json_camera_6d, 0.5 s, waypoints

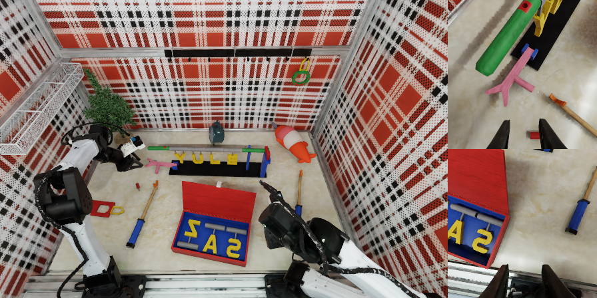R 160 250 689, -10 19 98, 98 -12 12, 35. L -367 57 941, 53 27 80, 49 67 -55, 32. Camera 882, 0 -65 -76
{"right": {"position": [0.160, 0.250, 0.689], "rotation": [-0.144, -0.975, 0.171, 0.985, -0.124, 0.122], "gripper": 0.035}, "left": {"position": [-0.367, 0.057, 0.941], "rotation": [0.689, -0.689, -0.224, 0.493, 0.673, -0.551], "gripper": 0.032}}

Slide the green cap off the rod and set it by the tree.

{"right": {"position": [0.160, 0.250, 0.689], "rotation": [-0.143, -0.975, 0.170, 0.985, -0.123, 0.123], "gripper": 0.036}, "left": {"position": [-0.356, 0.020, 0.923], "rotation": [0.746, -0.326, -0.580, 0.209, 0.943, -0.260], "gripper": 0.032}}
